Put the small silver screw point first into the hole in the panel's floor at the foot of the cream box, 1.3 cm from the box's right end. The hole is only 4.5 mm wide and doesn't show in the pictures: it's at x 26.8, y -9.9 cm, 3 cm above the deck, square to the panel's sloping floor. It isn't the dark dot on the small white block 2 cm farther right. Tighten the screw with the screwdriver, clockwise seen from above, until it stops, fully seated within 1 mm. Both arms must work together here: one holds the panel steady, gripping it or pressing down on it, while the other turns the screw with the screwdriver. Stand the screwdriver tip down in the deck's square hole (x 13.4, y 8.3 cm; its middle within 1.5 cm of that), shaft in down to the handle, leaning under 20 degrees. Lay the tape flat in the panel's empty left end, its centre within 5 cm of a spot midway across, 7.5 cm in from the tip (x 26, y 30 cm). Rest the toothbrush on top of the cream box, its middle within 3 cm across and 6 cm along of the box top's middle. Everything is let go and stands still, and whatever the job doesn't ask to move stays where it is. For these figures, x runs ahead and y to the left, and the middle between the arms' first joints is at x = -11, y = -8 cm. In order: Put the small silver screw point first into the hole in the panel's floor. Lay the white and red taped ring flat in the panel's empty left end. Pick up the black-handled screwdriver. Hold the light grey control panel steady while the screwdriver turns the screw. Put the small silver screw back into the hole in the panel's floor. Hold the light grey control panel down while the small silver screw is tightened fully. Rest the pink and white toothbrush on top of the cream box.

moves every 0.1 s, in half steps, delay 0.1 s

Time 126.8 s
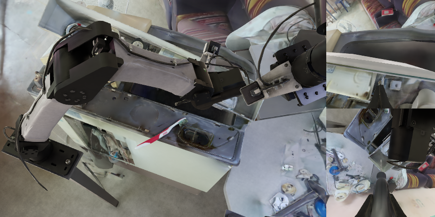C564 R559614317494596529460471587024 L524661360503560580595524479000

L511494518507498494500
L508498514505500495500
L507500510
L507500510
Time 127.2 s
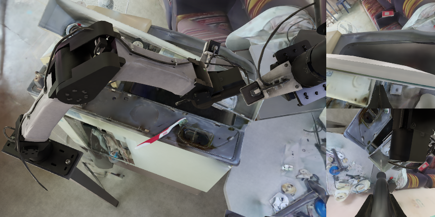C564 R559614317494596529460471587024 L525662361503559581595524479000

L505504509503500497500
L502506508
L500508508
L502504508
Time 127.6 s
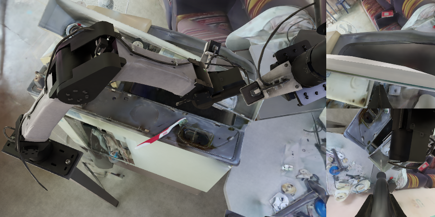C564 R559614317494596529460471587024 L525662361503559581595524479000

L502502508
L500502508
L502502508
L500502508
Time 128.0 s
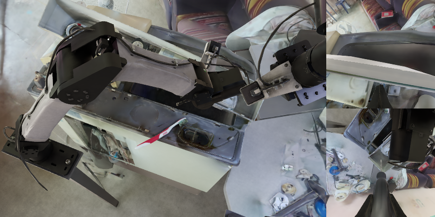C564 R559614317494596529460471587024 L525662361503559581595523479000

L498502507
L495504505
L497502503
hold
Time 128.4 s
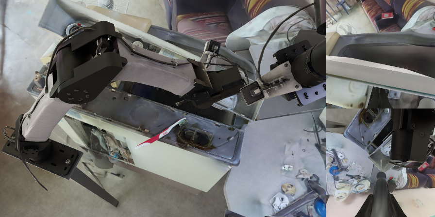C564 R559614317494596529460471587024 L525663362504558582595523480000

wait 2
L499502498
L499504498499500502500
L498506499
L498506499
L498506501
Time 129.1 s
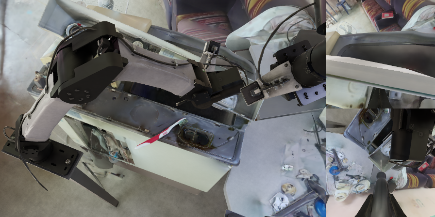C564 R559614317494596529460471587024 L525663362503558582595523480000

L498506501
L498508501499498502500
L496508501
L496506501
hold
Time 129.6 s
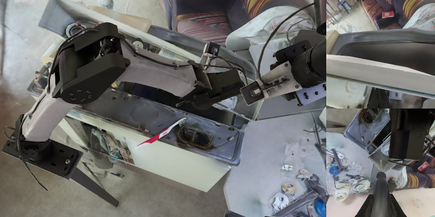C564 R559614317494596529460471587024 L525665362503558581595525480000

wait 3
L498498501
L500500500501500502500
L502502499
L500504500
hold
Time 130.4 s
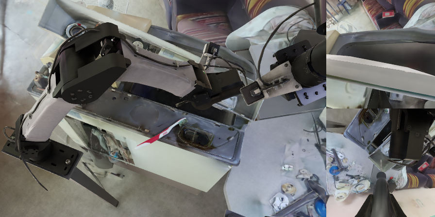C564 R559614317494596529460471587024 L525665362502558581595525480000

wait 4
L502504499
L501502498
L503502497
L505500495
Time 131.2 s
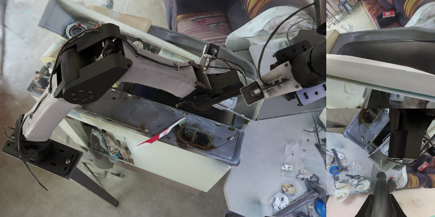C564 R559614317494596529460471587024 L524666362501558582595526480000

L507500494
L509500493498502499500
L510500491
L511500489
L513500488
L511500489
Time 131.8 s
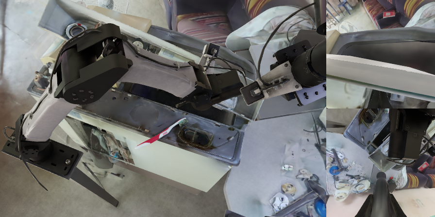C564 R559614317494596529460471587024 L524666362501557582594526480000

L510500491
L508500492
L508500492
L508500492
L509500493
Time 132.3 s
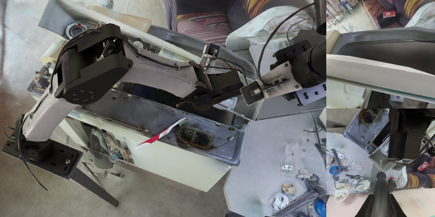C564 R559614317494596529460471587024 L524666362501558582595526480000

L509500493
L509500493
L507500494
L506500492
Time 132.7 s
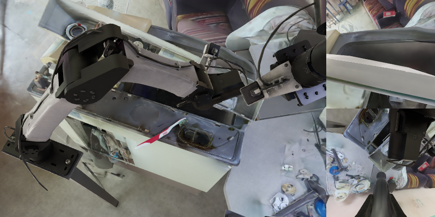C564 R559614317494596529460471587024 L525666362501558582595526481000

L505500495
L503500497
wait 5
L503500495
L503500495500502500500
L502500493
L504500493
L504500491
L505500488500504500500
L505500488
L504502486
